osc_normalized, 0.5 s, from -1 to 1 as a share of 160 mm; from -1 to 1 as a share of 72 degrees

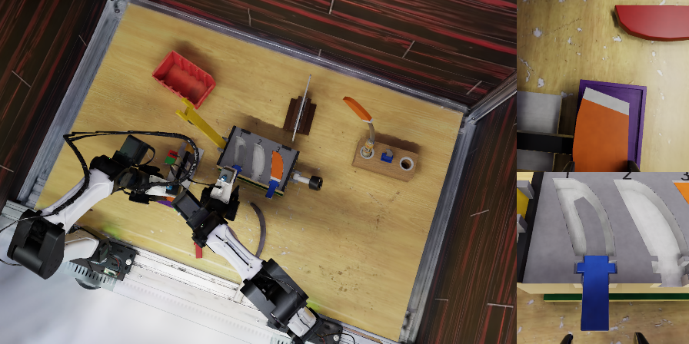R 283 13 92, 75 -7 -65, -6 -100 3, 37. L 210 186 68, 4 -49 -87, -100 -9 1, 31. Camera 69 -144 1469, 20 7 -98, 33 -94 0

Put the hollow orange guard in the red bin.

[0.001, 0.002, 0.003, -0.002, 0.000, -0.001, 0.19, -0.001, 0.000, -0.003, 0.002, 0.002, 0.001, 1.00]
